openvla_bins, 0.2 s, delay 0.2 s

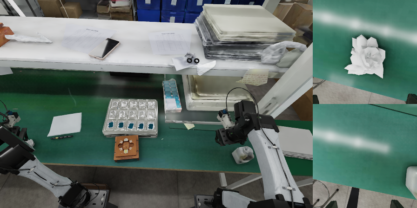R 306 163 691, -8 42 90, 98 -12 14, 56. L -704 179 750, -17 53 83, 97 -4 23, 91. Camera 1466, 2 -62 -79

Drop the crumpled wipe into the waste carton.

128 128 128 128 128 128 157 125 136 149 121 136 122 255
